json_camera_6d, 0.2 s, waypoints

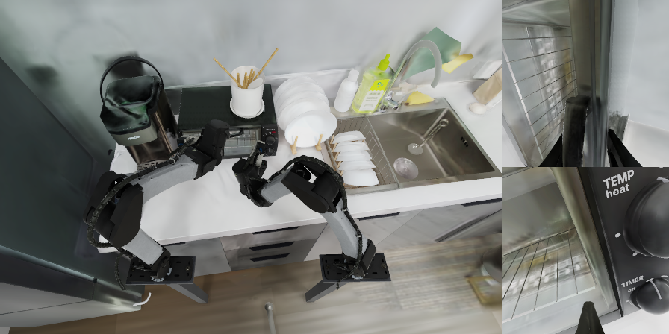R 10 -59 1006, 10 -74 67, 95 27 16, 0. L -127 -120 912, -8 -50 86, -2 -87 -50, 35. Camera 899, -1 -54 -84
{"right": {"position": [0.010, -0.059, 1.006], "rotation": [0.297, -0.621, -0.725, 0.950, 0.269, 0.159], "gripper": 0.000}, "left": {"position": [-0.127, -0.120, 0.912], "rotation": [-0.996, 0.059, -0.064, -0.019, -0.866, -0.499], "gripper": 0.035}}

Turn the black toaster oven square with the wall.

{"right": {"position": [0.016, -0.088, 0.997], "rotation": [0.363, -0.576, -0.732, 0.928, 0.296, 0.228], "gripper": 0.000}, "left": {"position": [-0.115, -0.138, 0.891], "rotation": [-0.998, 0.068, 0.009, -0.062, -0.829, -0.556], "gripper": 0.000}}
